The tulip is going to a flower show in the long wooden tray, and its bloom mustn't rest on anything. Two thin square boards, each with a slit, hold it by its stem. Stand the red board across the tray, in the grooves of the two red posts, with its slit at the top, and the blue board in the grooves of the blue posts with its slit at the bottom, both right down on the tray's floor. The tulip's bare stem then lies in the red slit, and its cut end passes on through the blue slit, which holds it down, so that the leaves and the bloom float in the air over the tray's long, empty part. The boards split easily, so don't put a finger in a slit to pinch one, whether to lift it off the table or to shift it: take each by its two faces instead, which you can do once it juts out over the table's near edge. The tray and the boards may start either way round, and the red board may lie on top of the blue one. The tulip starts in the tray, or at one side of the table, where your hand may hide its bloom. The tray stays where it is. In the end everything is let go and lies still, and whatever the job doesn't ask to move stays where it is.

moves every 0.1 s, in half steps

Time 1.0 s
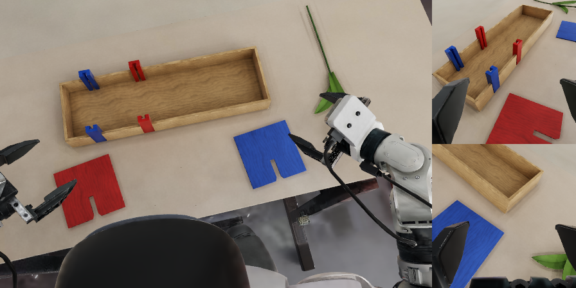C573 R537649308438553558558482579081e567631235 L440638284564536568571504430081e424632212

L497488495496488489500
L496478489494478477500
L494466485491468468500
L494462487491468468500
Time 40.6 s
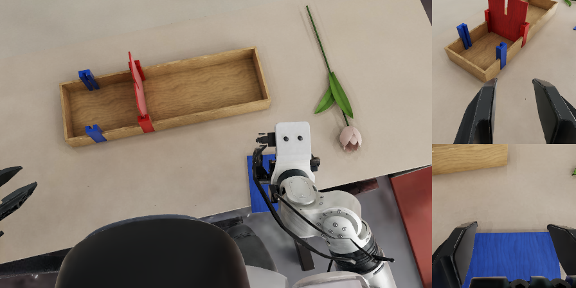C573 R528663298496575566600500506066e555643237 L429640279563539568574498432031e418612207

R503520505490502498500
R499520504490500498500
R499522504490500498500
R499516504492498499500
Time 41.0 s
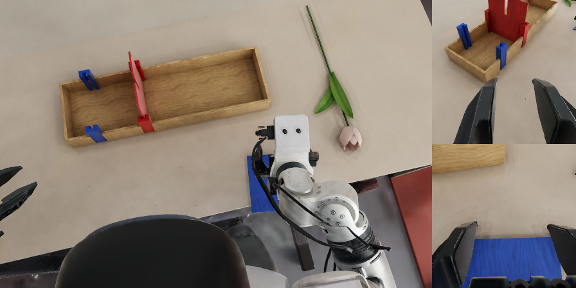C573 R529666300497578563600500505066e555643240 L429640279563539568574498432031e418612207

R500512498494498499500
R499508494
R499504496
R499504496
R499504496
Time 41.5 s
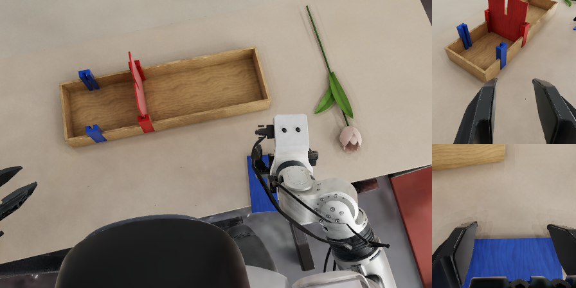C573 R529667300497579561600499505066e555643241 L429640279563539568574498432031e418612207

R499504496
R501502496
hold
hold
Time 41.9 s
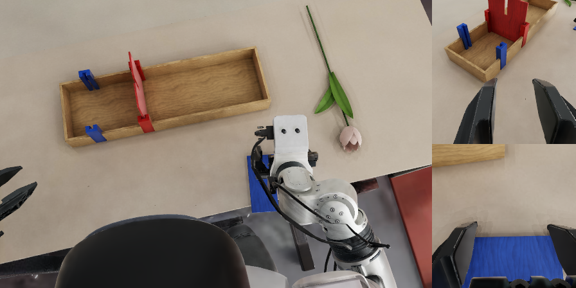C573 R529667299497579561600499506066e555643240 L429640279563539568574498432031e418612207

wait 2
R500506500
R500512500
R502512502
R504514503
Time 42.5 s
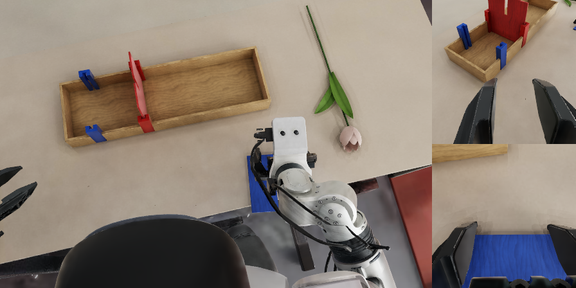C573 R528668299496579561600500507066e555643240 L429640279563539568574498432031e418612207

R502516502
R502512502
R502512502
R502516502
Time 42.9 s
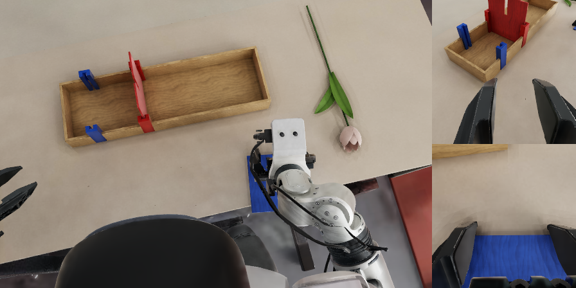C573 R528670299496579561600500507066e554643239 L429640279563539568574498432031e418612207

R502516500
R504520499
R500500500500500500500
R500500500
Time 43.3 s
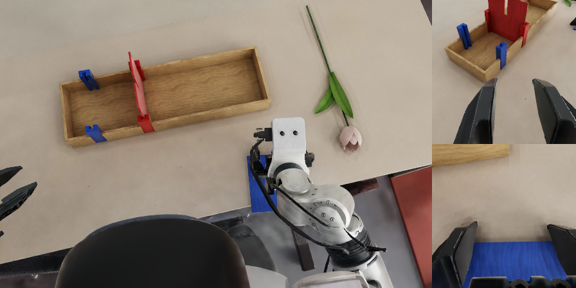C573 R528670300495577563600501506066e554643238 L429640279563539568574498432031e418612207

R500498498
hold
hold
R500512498498500500500
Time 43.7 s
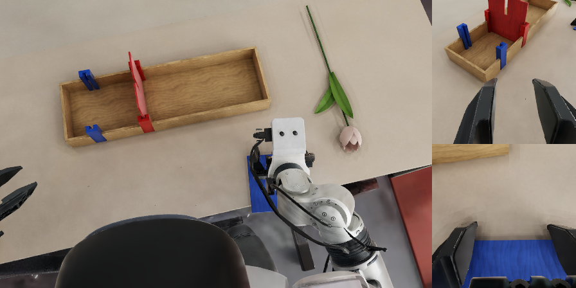C573 R528670300495578562600501506066e554644238 L429640279563539568574498432031e418612207

R500522498494502497500
R504522487494502497500
R508520475493502495500
R509516471494500497500
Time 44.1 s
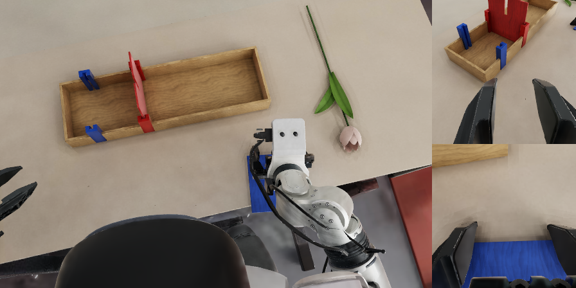C573 R528670300496577564600502504066e554644237 L429640279563539568574498432031e418612207

R507516469492498497500
R507516471492498497500
R505518470492498497500
R505518468493498495500
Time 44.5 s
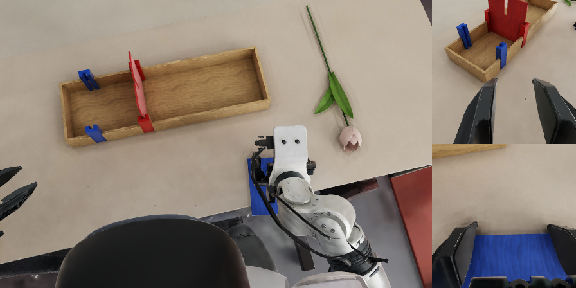C573 R528670297496577564600502505066e554643234 L429640279563539568574498432031e418612207

R505516468493498495500
R506516475492498497500
R503516480492496497500
R504516487492498497500
